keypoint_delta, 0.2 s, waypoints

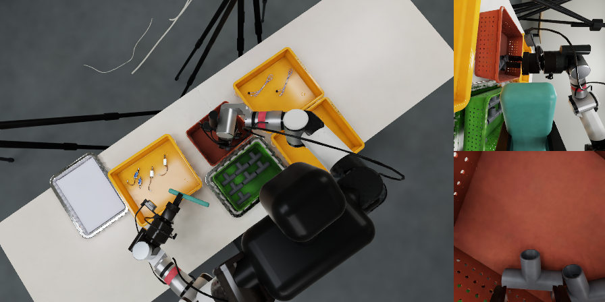R -13 1205 191, -5 99 -12, 29 13 95, 37. L -193 1074 -70, 33 18 93, 6 -98 17, 28. Camera 1271, 0 99 11, 100 0 0

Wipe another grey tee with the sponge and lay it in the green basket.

R500517498498499495501500504 L500500500498527495502473505
